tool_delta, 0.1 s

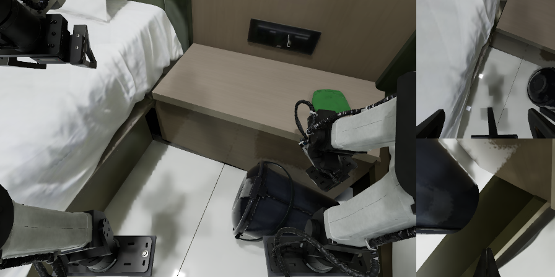R 350 564 275, 55 83 2, 76 -52 39, 0. L -269 243 362, 2 88 48, 100 -1 -1, 94. Camera 914, -1 80 60, 100 1 0

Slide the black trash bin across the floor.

R490502529487495498500
